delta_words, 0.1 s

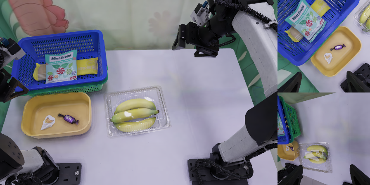R 148 512 449, -38 90 23, 92 39 0, 79. L -360 526 336, 29 89 36, 79 -1 -62, 79. Camera 768, 0 87 50, 100 0 0

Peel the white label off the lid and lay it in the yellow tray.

R right 26 up 2 near 20 ccw 1 tipright 2 open 1 L tipaway 0 open 1
